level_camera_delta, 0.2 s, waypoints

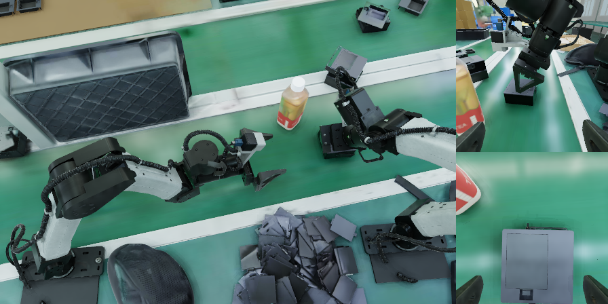R 281 818 431, -6 89 45, 99 -1 14, 94. L 96 757 353, 96 4 27, 27 -1 -96, 93. Camera 884, -2 90 43, 100 2 0

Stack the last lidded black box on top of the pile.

R504494507505502499501 L500500500500500500501
